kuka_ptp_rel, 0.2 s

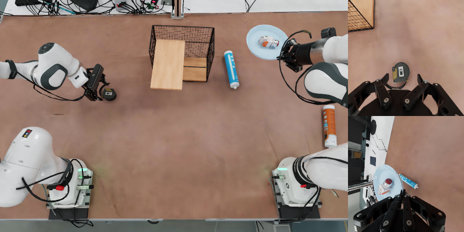R joints 19 -40 -7 -165 11 158 67, 432 -411 310, 49 25 -83, -74 -38 -55, 4. L joints 73 39 -72 -148 37 150 73, 409 399 56, -9 -34 -94, -97 24 1, 89. Camera -89 22 1038, 35 1 -94, -1 -100 -1

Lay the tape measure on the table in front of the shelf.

R: GRIP(0.0)
L: PTP_REL {A1 -3.89, A2 0.46, A3 3.96, A4 0.37, A5 1.42, A6 2.19, A7 -1.15}
